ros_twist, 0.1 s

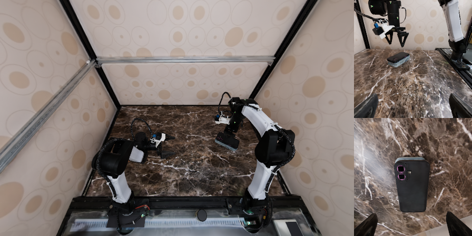R 386 -284 127, 0 0 -100, 85 -53 0, 94. L 281 79 145, 1 -100 0, -100 -1 3, 93. Camera -60 61 798, 64 -1 -77, -1 -100 1

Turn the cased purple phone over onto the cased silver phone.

finished: true
